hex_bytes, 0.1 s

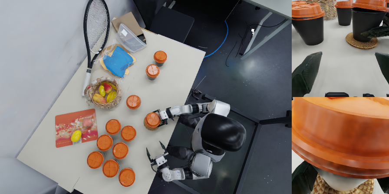R 40 917 91, -91 20 -36, -37 0 93, 69. L 50 900 -55, -43 17 89, 90 0 44, 81. Camera 955, 0 96 27, 100 0 0

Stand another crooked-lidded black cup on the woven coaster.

7F780180280080080042F80A82382D7DC7FD802002
